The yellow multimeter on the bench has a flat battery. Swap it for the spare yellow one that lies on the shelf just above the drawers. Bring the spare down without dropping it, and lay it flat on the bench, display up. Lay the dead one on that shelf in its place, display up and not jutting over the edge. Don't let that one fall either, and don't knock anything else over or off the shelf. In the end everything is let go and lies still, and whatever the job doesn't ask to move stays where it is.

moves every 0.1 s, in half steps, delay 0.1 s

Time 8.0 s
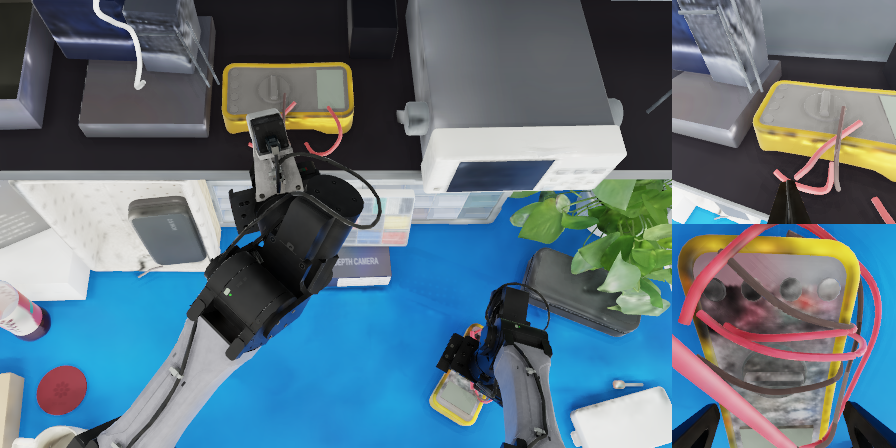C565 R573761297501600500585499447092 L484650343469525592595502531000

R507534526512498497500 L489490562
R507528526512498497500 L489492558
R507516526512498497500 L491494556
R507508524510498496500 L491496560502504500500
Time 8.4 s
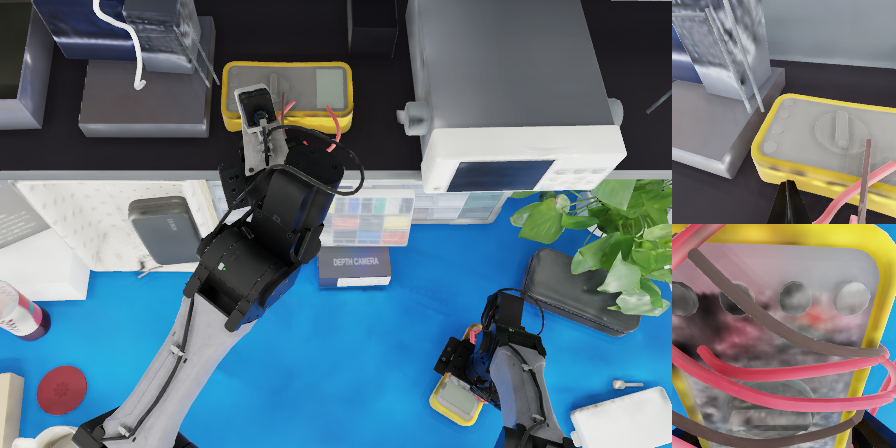C565 R573768297501600501585499447092 L480650351468524592595503532000

R507502522510498496460 L491500566
R505500518508498496460 L491506570500500500500
R507500516508498496460 L495512570500500502500
R507500516506498496460 L497516572500498504500
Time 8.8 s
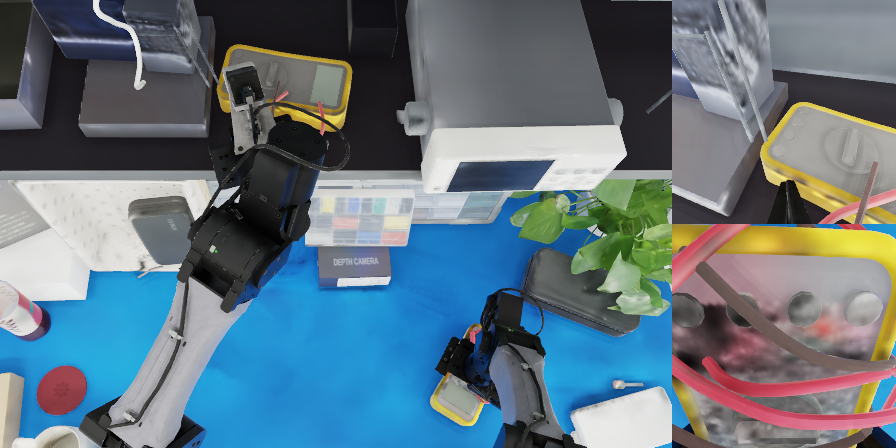C565 R573768298501600502585500447084 L476647358467522592594500534000

R505500516506498496460 L499520572502498506500
R505500516506498496490 L502518574504498508500
R501488518506498496490 L506520576506498508500
R497478520508500496490 L510518579508500510500
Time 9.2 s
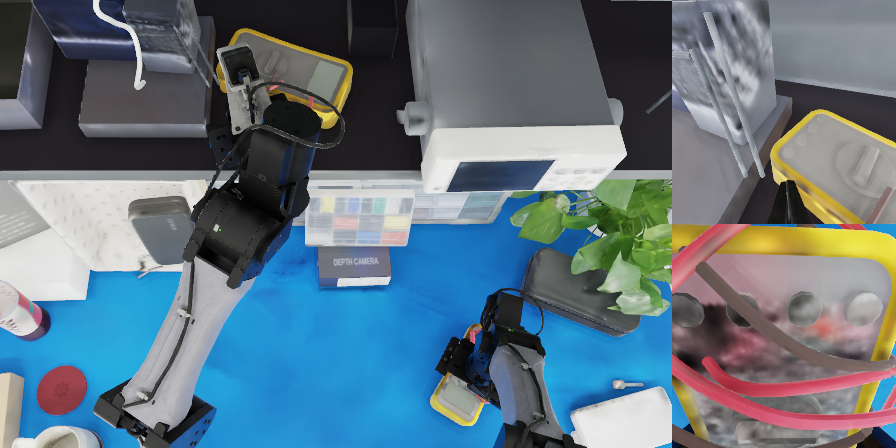C565 R573768298501600502585500447084 L474646364463518591593499538000

R485464525508500496490 L516518581508508508500
R477448529508504496490 L520516581508516508500
R456442536508508496490 L528518581504528506500
R446438547512512497490 L534520584502538506500
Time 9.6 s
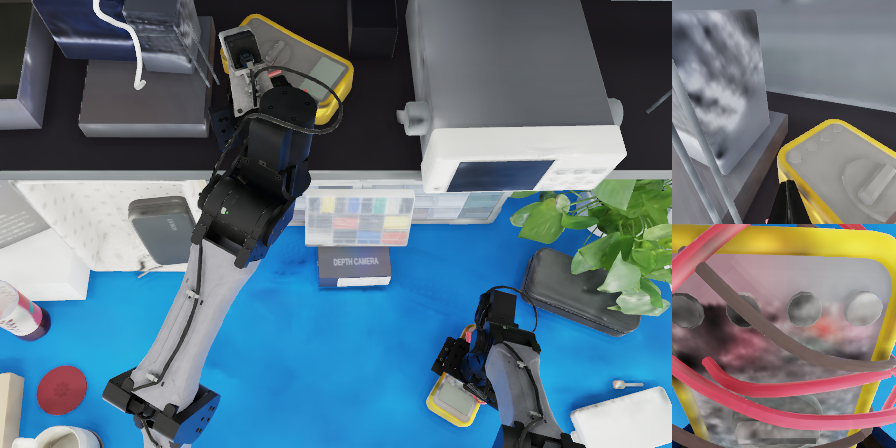C565 R570767297501600499585499447084 L474645371462512592593499538000

R433448555514518495490 L540522582500546506500
R427458555512522495490 L548522578500550506500
R442468547510524496490 L551524569500546506500
R440474547510526496490 L555524565500546506500
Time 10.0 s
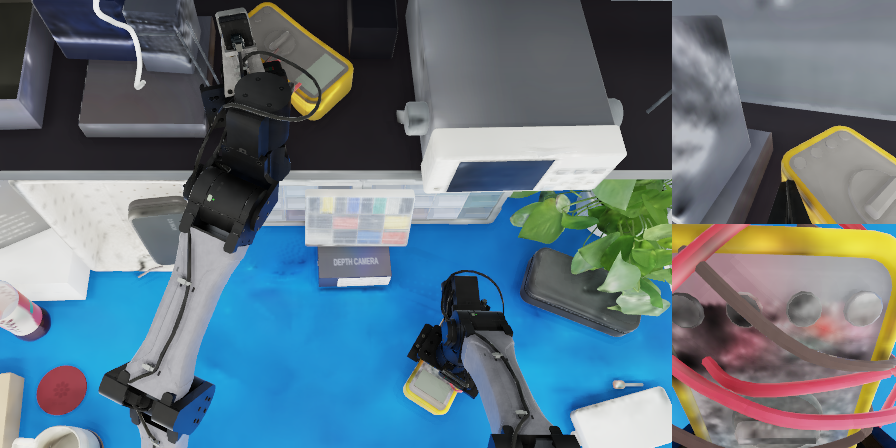C565 R558763302502600500583499445084 L474645379475510596597499525000

R436476549510528496490 L559524565502548506500
R438474549512522497490 L557526559500546506500
R433478553512522499490 L557528557500544506500
R439480551514522499490 L554528551500540506500
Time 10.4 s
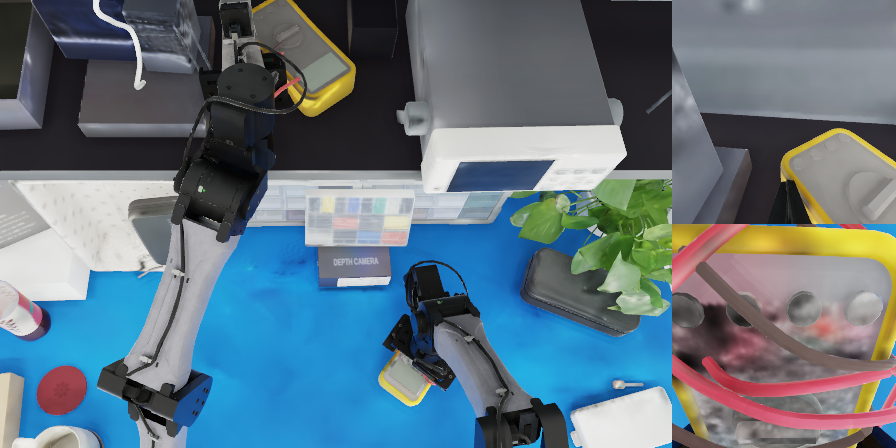C565 R549763305503600499578497438084 L476644383489508599599499512000

R444482549512520499490 L552528547502538504500
R450486546514516499490 L546528538500530504500
R458488546514514499490 L542530534498524506500
R462488544516512499490 L539532532498520506500
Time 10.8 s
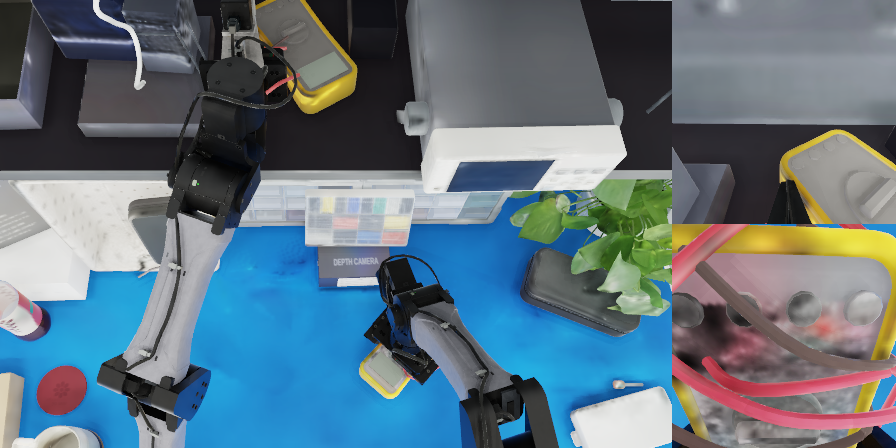C565 R542764307504600497574495433084 L478644386498506600600499502000

R466488546516508499490 L535532532498518506500
R470484547518506499490 L533532530496516504500
R474484547518504501490 L533532530496516504500
R474486545518504501490 L529532525496514504500
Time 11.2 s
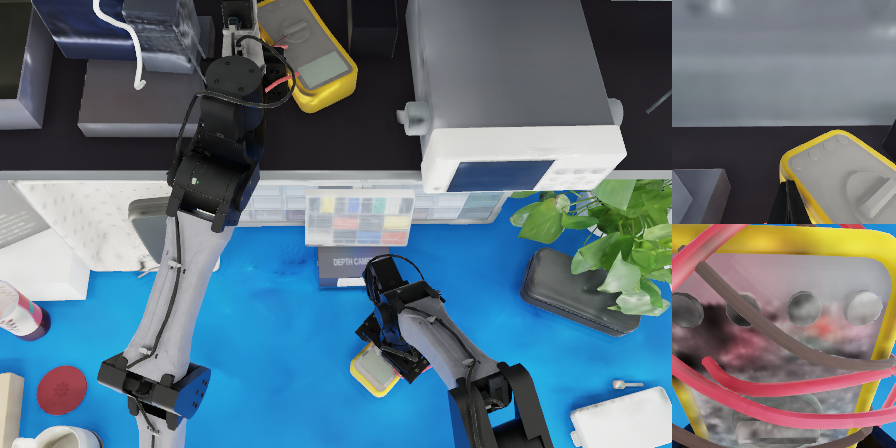C565 R538766308505600496571494430084 L479644387500505600600499500000

R474488543518502501490 L523530517494510504500
R472488543516502501490 L520526509494508504500
R474486543516500501490 L518526507494506504500
R478482543516500501490 L518526507492506504500
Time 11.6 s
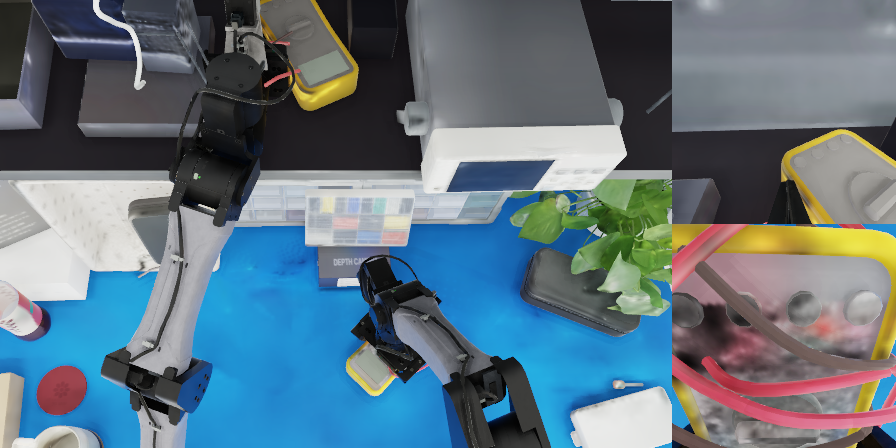C565 R536767309505600496570494429084 L480644389503504600600499497000

R480480541518500501490 L516526507492506504500
R482480539518500501490 L514524505492506504500
R482480539516500501490 L514524505492504504500
R484480537516498501490 L512524505492504504500
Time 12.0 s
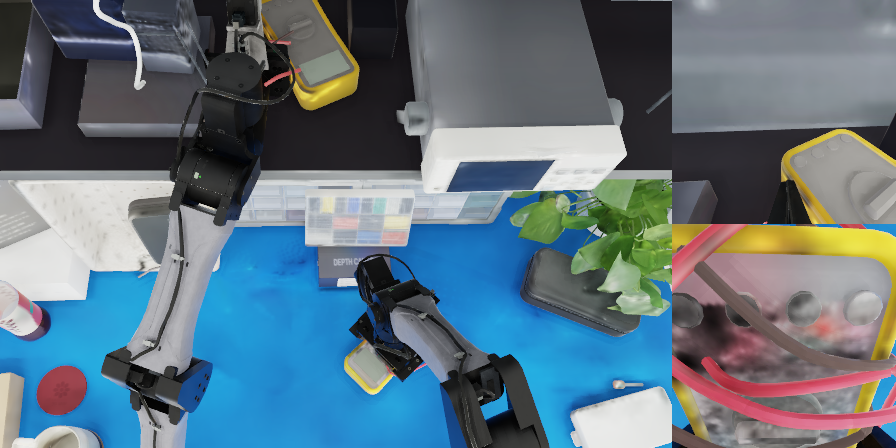C565 R535767310505600497570494428084 L480644390504504600600500496000

R486482531514500501490 L512524505492504504500
R493488522510500500490 L510522502492504504500
R498492510 L510522502494502502500
R500494504 L508520502494502502500
